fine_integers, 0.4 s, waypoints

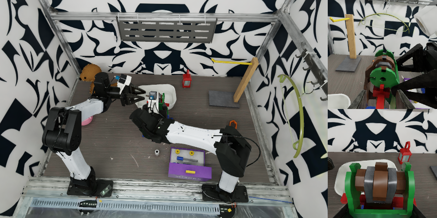R 326 10 240, 95 -9 -31, -7 -100 6, 60. L 360 80 262, -5 -100 -1, -100 5 2, 37. Camera -169 -36 925, 56 2 -82, 4 -100 0
32555,1032,23964,24682,-353,17906,5963,35975,8045,26237,11887,-12265,11487,3748

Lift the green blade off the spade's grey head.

32633,937,25697,24530,-1117,18494,1969,35987,8046,26265,11870,-12285,11510,3766
